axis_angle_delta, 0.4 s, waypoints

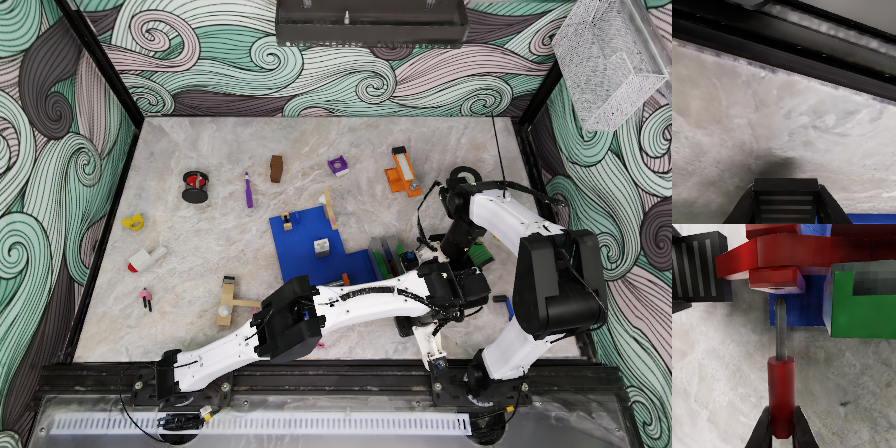R 230 -237 57, -26 16 -95, 94 26 -21, 14. L 128 -170 42, 4 1 -100, -27 96 0, 40. Camera -90 0 890, 48 -1 -88, 0 -100 1

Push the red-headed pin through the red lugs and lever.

right position: -0.2 0.1 0.3; rotation: 0.87 0.50 0.03 1.0; gripper: 0.0
left position: 0.0 0.0 0.0; rotation: 0.91 -0.17 -0.39 0.1; gripper: 0.0
